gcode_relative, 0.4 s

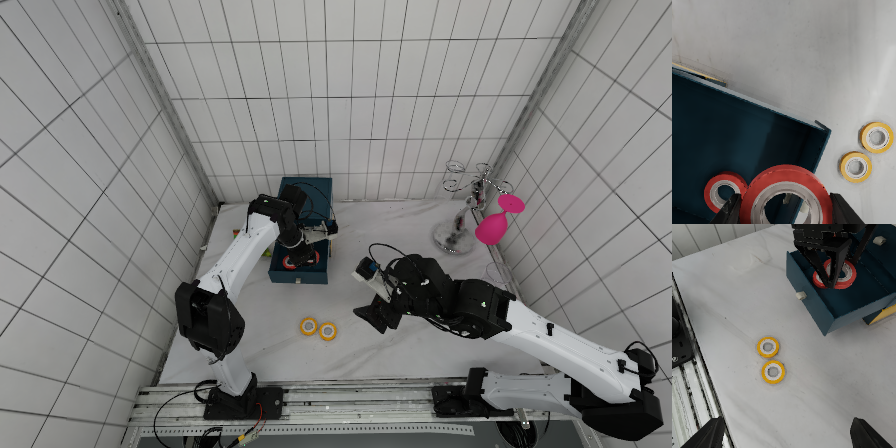R 168 -11 288, 37 66 -65, 87 -50 0, 78. L 337 130 208, 12 -34 -93, -95 -31 -1, 51. Camera -107 55 875, 64 0 -76, -1 -100 -1

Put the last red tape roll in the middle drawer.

T1 G91 G1 X0.0 Y0.8 Z-0.5 A-0.2 B0.1 C-0.1 S79.2
T2 G91 G1 X57.0 Y-4.3 Z-51.1 A0.8 B-1.8 C-0.1 S11.1
